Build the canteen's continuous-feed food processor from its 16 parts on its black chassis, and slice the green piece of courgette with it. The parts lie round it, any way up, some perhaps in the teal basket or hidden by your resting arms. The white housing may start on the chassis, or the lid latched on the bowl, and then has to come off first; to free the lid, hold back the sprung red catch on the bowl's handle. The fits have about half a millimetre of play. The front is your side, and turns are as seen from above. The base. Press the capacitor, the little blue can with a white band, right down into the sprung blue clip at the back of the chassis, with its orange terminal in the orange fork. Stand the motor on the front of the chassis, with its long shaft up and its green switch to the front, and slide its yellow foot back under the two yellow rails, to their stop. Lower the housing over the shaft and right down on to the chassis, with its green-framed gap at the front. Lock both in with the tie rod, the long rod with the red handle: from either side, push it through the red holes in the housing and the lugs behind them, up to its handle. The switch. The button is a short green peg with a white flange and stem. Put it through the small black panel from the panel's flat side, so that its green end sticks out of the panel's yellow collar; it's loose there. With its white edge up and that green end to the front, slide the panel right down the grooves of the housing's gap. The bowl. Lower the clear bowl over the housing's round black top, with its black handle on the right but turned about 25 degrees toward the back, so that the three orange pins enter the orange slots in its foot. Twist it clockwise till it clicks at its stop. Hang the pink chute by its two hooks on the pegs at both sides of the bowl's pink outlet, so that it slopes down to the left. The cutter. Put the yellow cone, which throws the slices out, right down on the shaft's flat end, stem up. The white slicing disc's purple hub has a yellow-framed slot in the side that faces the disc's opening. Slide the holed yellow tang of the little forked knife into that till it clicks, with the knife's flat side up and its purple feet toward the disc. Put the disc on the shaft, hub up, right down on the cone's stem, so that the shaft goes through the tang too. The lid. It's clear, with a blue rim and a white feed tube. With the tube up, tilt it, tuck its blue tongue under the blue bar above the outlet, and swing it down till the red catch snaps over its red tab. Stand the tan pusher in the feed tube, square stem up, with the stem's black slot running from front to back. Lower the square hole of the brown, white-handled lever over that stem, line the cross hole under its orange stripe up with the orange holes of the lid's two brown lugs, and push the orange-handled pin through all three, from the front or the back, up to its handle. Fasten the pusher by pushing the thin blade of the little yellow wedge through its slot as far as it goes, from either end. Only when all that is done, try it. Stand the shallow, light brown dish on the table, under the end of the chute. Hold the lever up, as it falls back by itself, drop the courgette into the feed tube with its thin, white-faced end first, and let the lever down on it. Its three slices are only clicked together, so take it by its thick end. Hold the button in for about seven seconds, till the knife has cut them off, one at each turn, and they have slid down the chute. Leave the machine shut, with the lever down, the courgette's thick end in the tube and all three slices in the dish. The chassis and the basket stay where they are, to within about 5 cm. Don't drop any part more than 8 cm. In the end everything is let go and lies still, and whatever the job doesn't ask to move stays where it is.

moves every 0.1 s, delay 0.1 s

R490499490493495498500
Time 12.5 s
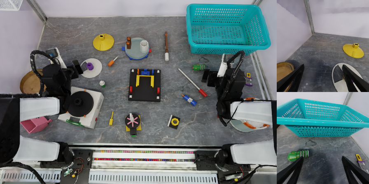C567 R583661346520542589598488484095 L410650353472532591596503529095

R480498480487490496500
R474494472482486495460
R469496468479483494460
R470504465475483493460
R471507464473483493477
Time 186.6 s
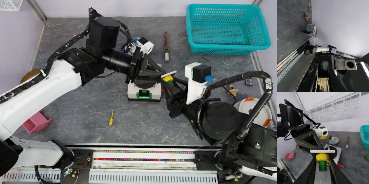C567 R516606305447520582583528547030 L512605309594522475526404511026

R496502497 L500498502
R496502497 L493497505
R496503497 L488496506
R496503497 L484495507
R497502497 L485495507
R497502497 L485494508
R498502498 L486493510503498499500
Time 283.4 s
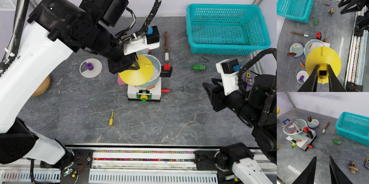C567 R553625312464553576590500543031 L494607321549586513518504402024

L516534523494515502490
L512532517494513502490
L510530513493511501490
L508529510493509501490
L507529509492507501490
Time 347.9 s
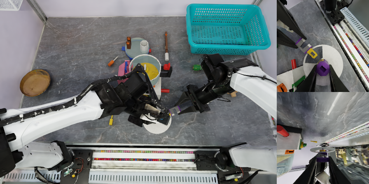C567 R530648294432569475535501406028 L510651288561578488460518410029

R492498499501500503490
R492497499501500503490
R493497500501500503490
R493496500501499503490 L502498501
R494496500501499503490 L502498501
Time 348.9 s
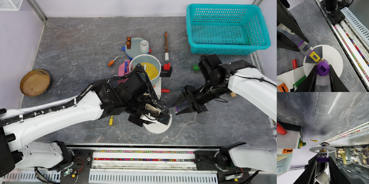C567 R528648294431568475536502407028 L511650288562578489460520410029

R502501502 L497503498
R502501502 L497504498
R502501502 L496504498
R502501501 L497503498
R502501501 L497503498
L497503498
L498503499
L498502499
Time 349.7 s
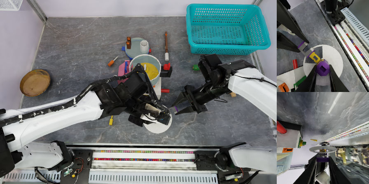C567 R527648294430567475536503407028 L511650288562578489460519410029

L499502499
hold
hold
hold
R500501500500501498490
hold
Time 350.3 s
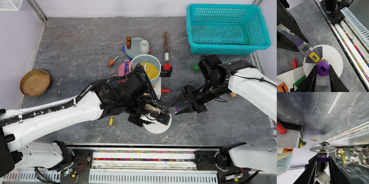C567 R527648294431568475536502407028 L510650288562578489460519410029

R498501499
R497500499
R496500499
R495501498
R493502497
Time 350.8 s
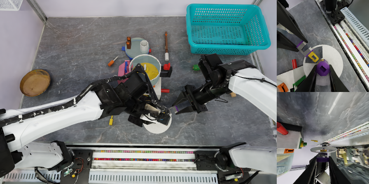C567 R528648294431569476534502406028 L510650288562578489460519410029

R492502496
R494502496
R496502496
R498503496
R498503496
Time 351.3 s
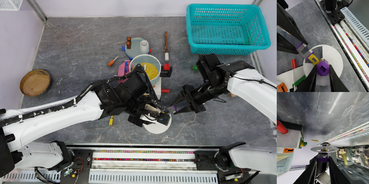C567 R526648294431569477534502406028 L510650288561578489460519410029

R498503496
R498502496
R498502496
R499501498
hold
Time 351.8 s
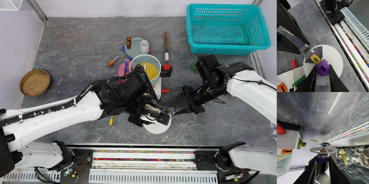C567 R526648293431569476534502406028 L510650288562578489460519410029

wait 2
R499500499
R499501498
R498501498499500500490
R498502497
R497502497
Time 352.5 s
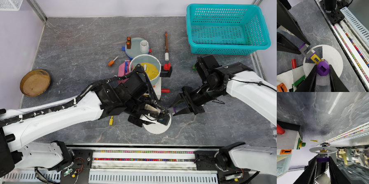C567 R525649293431569476534502406028 L510651287561578489460518410029

R496502497
R495501497
R495501497
R494501497 L501499501
R494501497 L502498502
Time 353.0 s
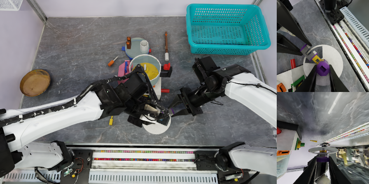C567 R524649292432569476535502406028 L510651287561579488460518410029

R495501498 L502498503
R496500499 L504497503
R497499500 L505496503501500497490
R497499499 L505496503501500497490
R497499499 L504496503501500497490
R497499499 L505496503501500497490
R497499499 L505496502501501497490
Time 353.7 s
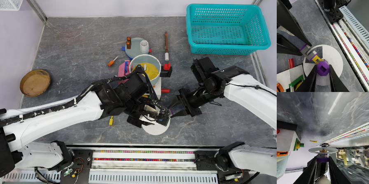C567 R523650291432570476535502406028 L509651287560579487459516410029

R498499499 L505496503502500497490
R498499499 L505496503502500497490
R498499499 L504496503502500497490
R498499499 L504496504502500497490
R498498499497500502508 L506494504503500497508
R499498499497500502500 L507492505503500496500
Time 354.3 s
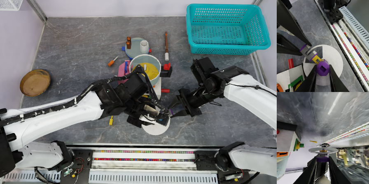C567 R523650291432570476534501406028 L509652287560579487459516410029

R499497500497500502500 L509491506504500495500
R499497501498500503500 L510489508504500494500
R499496501498499503500 L511488509505500493500
R499496501498499503500 L513486510506500493500
R499495501497499503500 L514484510506500492500
R499495501497498504500 L515483511506500491500
R499495500497498504500 L515483511506500491500
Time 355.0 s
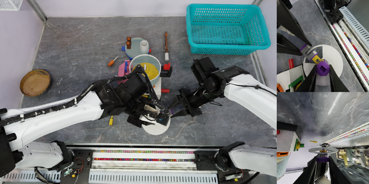C567 R523650292432570476534501406028 L509652287560579487460516410029

R498495500498498503500 L514484510506500492500
R498495500498499503500 L514484510506500492500
R498495500498499503500 L514484510506500492500
R498495499498498503500 L514484510506500492500
R498496499498498503500 L513484510506500492500
R498496500498499503500 L513484510506500492500
R498496499498499503500 L513484510506500492500
R495496498498498503500 L514483510506500492500
R493497496498497503500 L514483511506500492500
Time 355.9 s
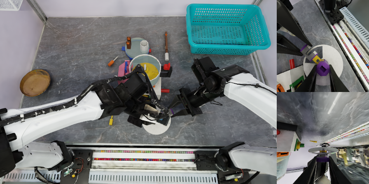C567 R523650292432569476534501406028 L510651287561578487460517410029

R492497496498497503500 L514483511506500492500
R491497495497496503500 L514482511507500491500
R490498494496496503500 L515482512507500491500
R492498495496496503500 L514482511507500492500
R493497495497497503500 L514482511507500492500
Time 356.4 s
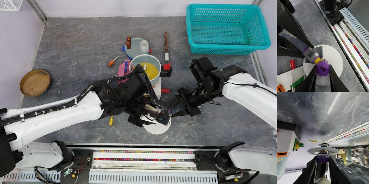C567 R522650291432569475536501407028 L510651287562578487460517410029

R493496496497497503500 L514481512507500492500
R494496496497497503500 L514481512507500492500
R494496496497498503500 L514482512507500492500
R495496496497498503500 L514482512507500492500
R495496497498498504500 L514482512507500492500
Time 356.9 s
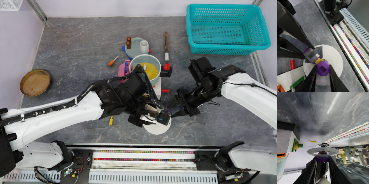C567 R522650291432569474536500407028 L510651287562578487460517410029

R495496497498497504500 L513482512507500492500
R493496496498498503500 L514482512507500492500
R492497495498498502500 L514481512507500492500
R490497495 L515481511507500492500
R489497494499499501500 L515481512507500491500
R490497495 L515480512508500491500
R491496495498499503500 L516480513508500491500
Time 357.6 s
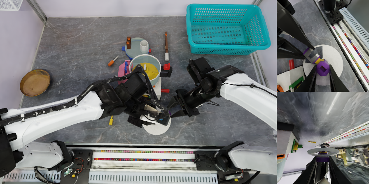C567 R521651291434570474536499407028 L510651287561578487459516410029

R492496495498498504500 L516480513508500490500
R492496494498498504500 L516480513508500490500
R492496494498497504500 L516479513508500490500
R492496494498497504500 L516480513508500491500
R492496494498497504500 L516480513508500491500
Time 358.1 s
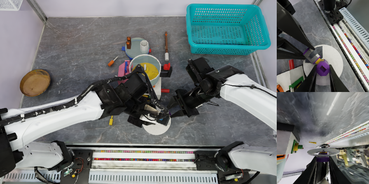C567 R521651291435571475535498406028 L510651287561578487459516410029

R492496494498497504500 L516480513508500490500
R494496495498498503500 L514482512507500492500
R495495496499498502500 L512485510506500493500
R496495497499499501500 L509488508505500495500
R497495499500499500500 L507491507504499496500
R498494501501500499500 L505494506503499498500
R498494502502500498500 L502496504503499499500
R497494501 L504494505503499498500
R495494500501499501500 L506492506504500497500
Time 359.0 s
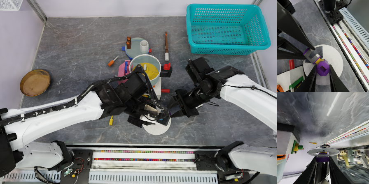C567 R521651291436573476534498406028 L510651287561578487459516410029

R493494500 L507490508505500496500
R492494499500498503500 L509489509505500495500
R490494498500498503500 L511487510506500494500
R489494497500497504500 L513485511507500493500
R490494497500497504500 L513485511507500493500
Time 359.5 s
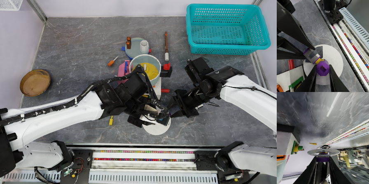C567 R521651290437574476533497405028 L510651287561578487459516410029

R491493497500497504500 L513484511507499492500
R491493497500497505500 L513484511507499492500
R491493497500497505500 L514484511507500492500
R491493497500497505500 L514484511507500492500
R491493497500497505500 L513484511507500492500
R491493497500497505500 L514484511507500492500
R491493497500497505500 L514484511507500492500
R494493499500498503490 L511486510506500494490
R497494500500499502490 L510488508505500495490
R496494500 L510488509505500495490
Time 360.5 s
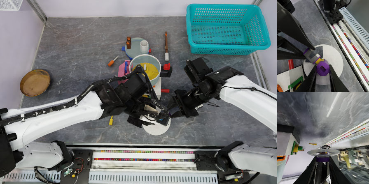C567 R521651290437574476532497405028 L510652287561578486459516410029

R498494502501499501490 L508490507504500496490
R500495503501500500490 L506492506504500497490
R500495504 L506492506504500497490
R502495505502501499490 L504494504503500498490
R504496506502501497490 L502496503502500499490
R504496506502501497490 L502497503
R503497505 L501497502
R503497505 L500497502
R503497505 L500498502
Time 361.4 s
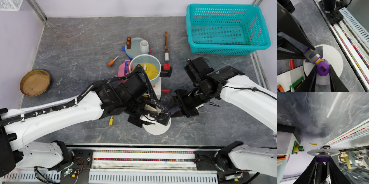C567 R521650291438575477532497405028 L510651287561578487459517410029

R502497505 L500498502
R502497505 L500498501
R502498505 L500498501
R502498505 L500498501
R502498505 L500498501
R502498504 L500498501
R502498504
R502498504
R502498504
R503498503500501498490
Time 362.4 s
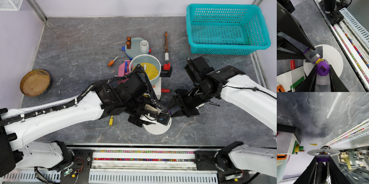C567 R521650291439576477532497405028 L510651287562577487459518410029

R503498503
R504499503499502498490
R503500501 L498500499
L497501499
L497501498
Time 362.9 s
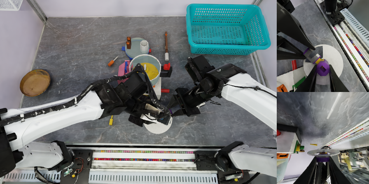C567 R522649291440577478532497405028 L511650288563577488460519410029

L497501498
L497501498
L497501498
L497501498
L497501498
L497501498
L497501498
L497502498
L498502498
L498502498
L498502498
L498502498
L498502498
L498502499
L498502498
L498502498
L498502499
L498502499
L498502499
L498502499
L498502499
L498502499
R499501499500500500506 L500499500500500500506
R496501497 L502497502501500499500
R495501497499500501500 L504495503502500498500
R493501496 L506493504502500496500
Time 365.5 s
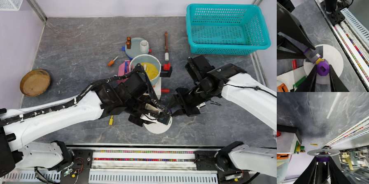C567 R522649291440577477529495405028 L511650288562577489460519410029

R492501495500498503500 L508491504503500495500
R490501494500498504500 L510489505503501494500
R490501494500497504500 L511488505503501493500
R490500494501498504500 L513486506504501492500
R490499493502499505500 L515484507505501491500
